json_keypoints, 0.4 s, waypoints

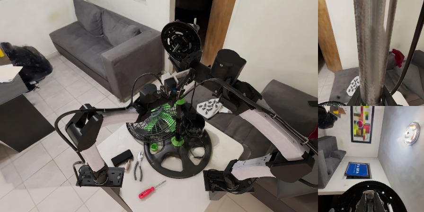R 240 -20 862, 64 76 10, -12 -3 99, 9. L 347 -72 601, 58 -82 -2, -82 -58 0, 26. Camera -247 -6 1200, 63 5 -78, 4 -100 -3
{"right": {"points": [164.1, -111.8, 849.8, 242.3, -19.6, 847.8, 238.6, -20.5, 876.7]}, "left": {"points": [277.5, 26.2, 603.4, 328.2, -84.9, 600.8, 365.7, -58.3, 600.7]}}

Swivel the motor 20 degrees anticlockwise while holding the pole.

{"right": {"points": [165.1, -140.7, 850.6, 232.4, -40.8, 852.4, 230.5, -41.9, 872.3]}, "left": {"points": [277.5, 26.3, 603.3, 332.4, -81.9, 600.8, 361.5, -61.2, 600.7]}}
